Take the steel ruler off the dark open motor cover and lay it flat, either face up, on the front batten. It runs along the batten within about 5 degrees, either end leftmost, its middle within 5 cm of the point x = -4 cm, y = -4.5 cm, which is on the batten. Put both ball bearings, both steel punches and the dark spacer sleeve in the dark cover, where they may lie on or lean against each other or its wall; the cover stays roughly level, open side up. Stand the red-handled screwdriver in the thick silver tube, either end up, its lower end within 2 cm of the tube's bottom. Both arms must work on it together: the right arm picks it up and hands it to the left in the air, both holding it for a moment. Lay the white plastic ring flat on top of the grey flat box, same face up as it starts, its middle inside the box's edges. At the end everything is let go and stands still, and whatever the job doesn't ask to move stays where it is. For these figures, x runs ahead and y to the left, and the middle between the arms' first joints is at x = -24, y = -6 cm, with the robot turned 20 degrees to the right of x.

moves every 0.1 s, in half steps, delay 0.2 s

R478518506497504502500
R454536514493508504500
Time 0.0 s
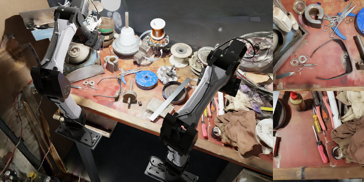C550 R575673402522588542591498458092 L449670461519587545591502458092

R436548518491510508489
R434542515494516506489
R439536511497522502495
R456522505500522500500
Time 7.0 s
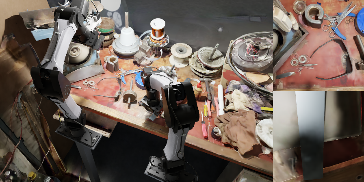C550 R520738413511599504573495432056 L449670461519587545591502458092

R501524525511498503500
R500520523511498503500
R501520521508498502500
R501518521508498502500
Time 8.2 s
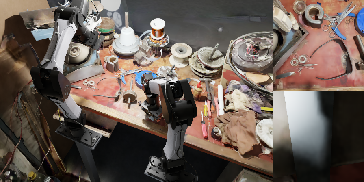C550 R520746415510599506573497432036 L449670461519587545591502458092

R502502515505498501475
R502502515505498501475
R502502515505498501475
R501502513505498501490
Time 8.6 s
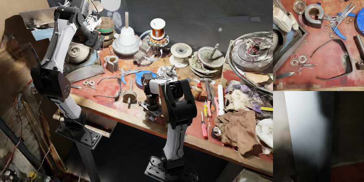C550 R520746415510599506573497432025 L449670461519587545591502458092

R501502513505498501490
R503502512
R502502511
R502502511
R502502511
R502502511
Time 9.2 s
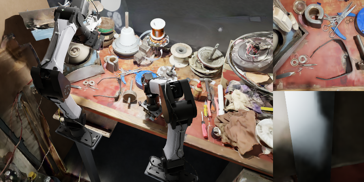C550 R520746415510599506573497432025 L449670461519587545591502458092

R502502511
R502474511
R502446511
R500408512505500501490
R498374513507500503490
R498370508508488502490
R501384497505478501490
R502414485498464501490
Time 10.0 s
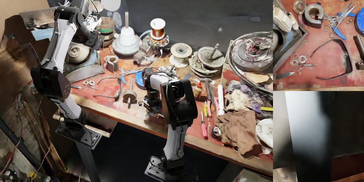C550 R520735418509599508574499432025 L449670461519587545591502458092

R502434485496454500490
R500440488498446501490
R497438495501442502490
R496434500504440502490
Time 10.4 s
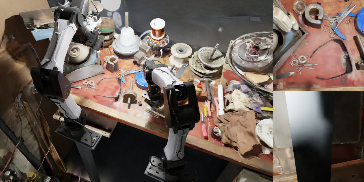C550 R520729417509599506583496444025 L449670461519587545591502458092

R495432503507438503490
R496434500507438503490
R495436496507438503490
R492438495506438506490
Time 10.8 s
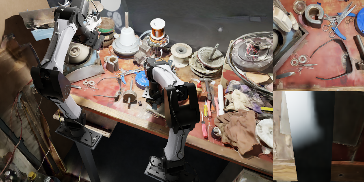C550 R521725417507600506595495470025 L449670461519587545591502458092

R491442496506438506490
R490444495506438506490
R489448493508438505490
R488450491509438506490
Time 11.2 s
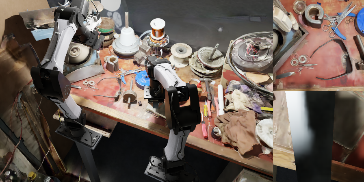C550 R521722416505600505600495499025 L449670461519587545591502458092

R485452491509438506490
R483456487507438507490
R482460485507438507490
R481464481507438507490
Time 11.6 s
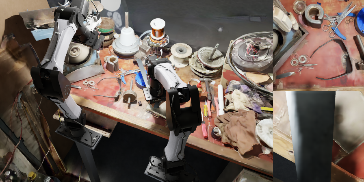C550 R520721415503600505596496527025 L449670461519587545591502458092

R479468478507438507490
R479474473504438507490
R477482467501436506490
R475488466499436505490
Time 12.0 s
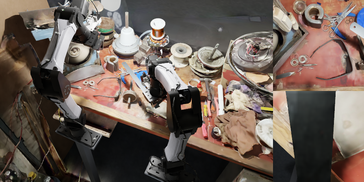C550 R519719414501600506583496555025 L449670461519587545591502458092

R475490466500436507490
R477492470500436507490
R478494471501436509490
R474498473502440508490
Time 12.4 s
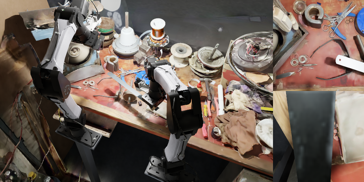C550 R518721411500600502564498577025 L449670461519587545591502458092

R474504476502446508490
R472526482506462506490
R474546488506476506490
R478558495508486505490
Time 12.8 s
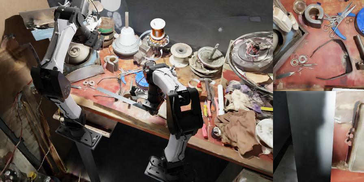C550 R517725408501600498546502589025 L449670461519587545591502458092

R479556508509492504490
R482544516511494503490
R483540518508496502490
R485534514508496502490
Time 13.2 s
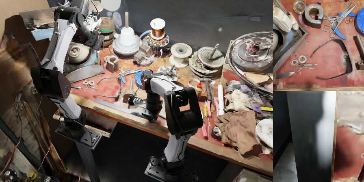C550 R516736405501600497540503592025 L449670461519587545591502458092

R486524511508496502490
R486520508507496503490
R486516508507498503490
R488518507
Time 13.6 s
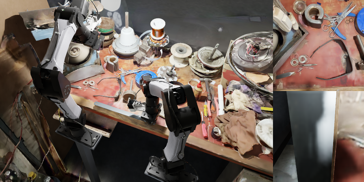C550 R515741406501600498539501592025 L449670461519587545591502458092

R490512504
R490510504
R490510504
R490514504
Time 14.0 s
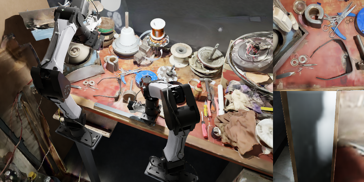C550 R515744406501600499539500592025 L449670461519587545591502458092

R489514502
R489508502
R490502504
R490500504
